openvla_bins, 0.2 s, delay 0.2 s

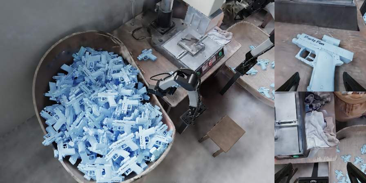R 765 -564 1432, -28 11 95, 77 -57 29, 93. L 263 -55 1477, 52 -36 77, 79 54 -28, 79. Camera 1319, 0 -46 -89

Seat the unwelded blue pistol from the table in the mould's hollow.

128 128 128 128 128 128 255 128 128 128 128 128 128 218
